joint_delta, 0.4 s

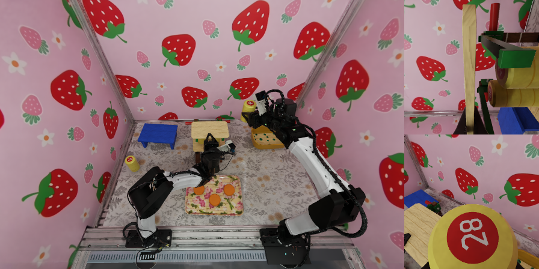R joints 12 88 89 -21 -19 -8, 449 -154 374, 80 50 -32, 53 -85 2, 56. L joints -50 104 60 44 -53 91, 405 23 252, 100 4 0, 0 1 -100, 6. Camera -116 63 893, 64 0 -77, -1 -100 0

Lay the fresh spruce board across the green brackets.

R500500500500500500489 L507506525413505442497
